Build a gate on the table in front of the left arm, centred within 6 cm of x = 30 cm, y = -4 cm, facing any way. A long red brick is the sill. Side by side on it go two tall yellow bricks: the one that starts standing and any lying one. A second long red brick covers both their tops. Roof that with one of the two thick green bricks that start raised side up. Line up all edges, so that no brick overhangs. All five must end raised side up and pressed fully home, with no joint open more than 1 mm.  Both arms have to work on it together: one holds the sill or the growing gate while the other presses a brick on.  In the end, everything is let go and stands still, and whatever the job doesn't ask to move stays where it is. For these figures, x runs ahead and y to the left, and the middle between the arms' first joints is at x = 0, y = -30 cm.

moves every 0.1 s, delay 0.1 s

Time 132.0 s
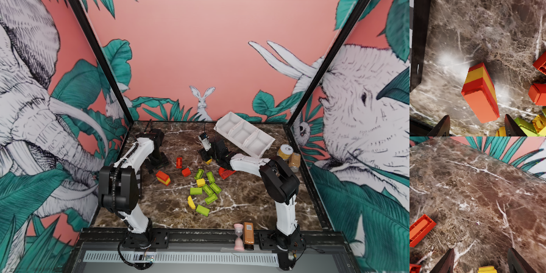C551 R502696388449556565578499562056 L446697351496600496587506548056

L505484500503584495500
L505484500503585495500
L505484500503586495500
L505484500503586495500
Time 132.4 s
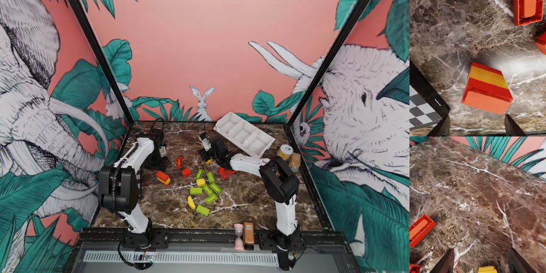C551 R502696388449556565578499562056 L445697350497600496596502472056

L506484500503587495500
L506484500503587494500
L518488492503567494500
L531491483503548495500
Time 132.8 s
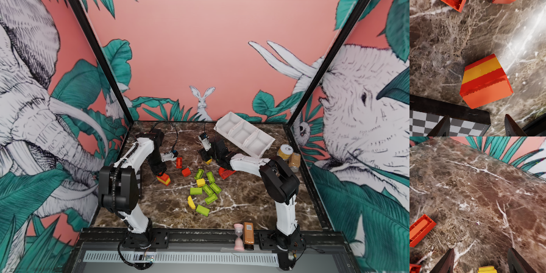C551 R502696388449556565578499562056 L444696350497600496547498412056

L529492483504528495500
L534494481504519495500
L534496481505514494500
L540498476504514494500
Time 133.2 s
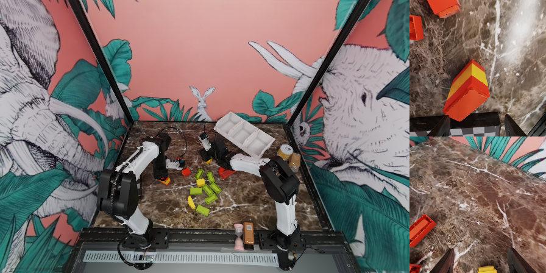C551 R502696388449556565578499562056 L451698345496600496517496401056

L533495482504510494500
L533495483504508494489
L535497482504507493489
L541500475504510493494
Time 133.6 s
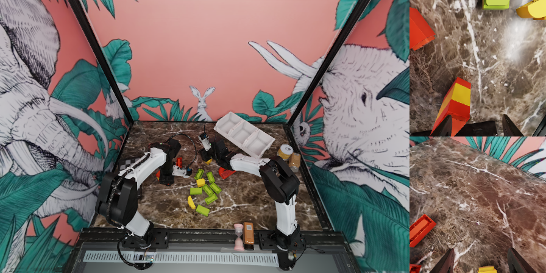C551 R502696388449556565578499562056 L460700338495600496501496400046

L533497481504507493500
L533496481503506493500
L536497480503506493500
L542500474502508493500
